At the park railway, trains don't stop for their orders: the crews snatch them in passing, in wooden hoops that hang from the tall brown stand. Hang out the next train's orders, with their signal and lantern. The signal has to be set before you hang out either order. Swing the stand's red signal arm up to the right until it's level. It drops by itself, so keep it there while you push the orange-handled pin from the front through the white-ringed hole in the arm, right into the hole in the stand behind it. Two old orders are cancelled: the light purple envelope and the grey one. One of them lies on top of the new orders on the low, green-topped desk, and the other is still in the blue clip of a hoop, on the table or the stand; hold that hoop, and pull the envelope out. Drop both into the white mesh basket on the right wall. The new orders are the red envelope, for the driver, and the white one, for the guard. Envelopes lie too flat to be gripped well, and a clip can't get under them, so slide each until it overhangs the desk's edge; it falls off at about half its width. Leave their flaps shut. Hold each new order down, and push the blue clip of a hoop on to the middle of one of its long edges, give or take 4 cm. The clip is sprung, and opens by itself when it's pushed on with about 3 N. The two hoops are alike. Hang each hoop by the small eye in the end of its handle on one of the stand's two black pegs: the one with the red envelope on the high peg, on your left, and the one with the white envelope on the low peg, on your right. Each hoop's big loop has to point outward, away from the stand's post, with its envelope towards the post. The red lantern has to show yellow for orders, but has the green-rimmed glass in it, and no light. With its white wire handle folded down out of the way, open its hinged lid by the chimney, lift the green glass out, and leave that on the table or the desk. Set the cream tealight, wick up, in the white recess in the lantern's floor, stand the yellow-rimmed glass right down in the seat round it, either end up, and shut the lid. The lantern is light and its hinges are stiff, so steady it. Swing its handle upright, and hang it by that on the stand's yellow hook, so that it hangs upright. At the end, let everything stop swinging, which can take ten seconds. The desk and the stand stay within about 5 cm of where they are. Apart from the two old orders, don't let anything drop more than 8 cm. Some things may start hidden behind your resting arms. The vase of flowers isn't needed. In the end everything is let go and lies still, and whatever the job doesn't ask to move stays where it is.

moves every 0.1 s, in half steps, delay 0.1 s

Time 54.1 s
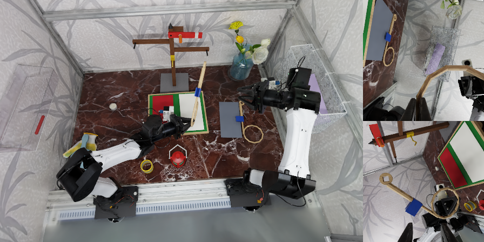C563 R544651356421541546521588457035 L506690347591515540506403523007

R460504501486488527500 L572396533532500450495
R454508501484486529500 L582404536530502450495
R460506499486488525500 L564416527525500458495
R474498498493492518500 L553414522525498460495
